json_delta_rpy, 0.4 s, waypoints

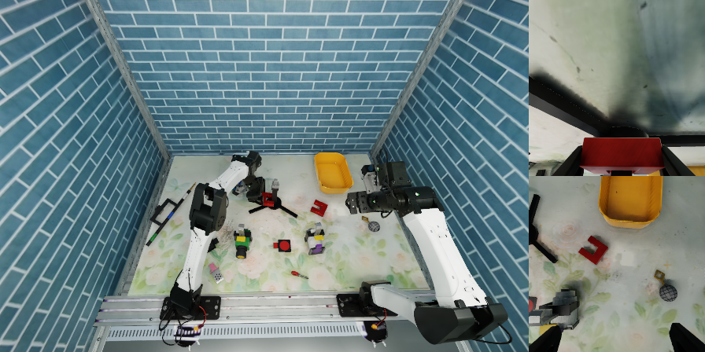R 270 -282 249, 51 5 -86, 11 -99 0, 92. L 431 55 42, -5 -38 -92, 99 -13 1, 62. Camera -127 61 877, 64 -2 -77, -2 -100 1

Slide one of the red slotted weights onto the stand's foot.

{"right": {"position": {"x": 0.0, "y": 0.0, "z": -0.1}}, "left": {"position": {"x": -1.9, "y": -14.3, "z": -2.2}, "rotation": {"roll": 0.2, "pitch": 0.7, "yaw": 1.2}, "grip": 0.22}}
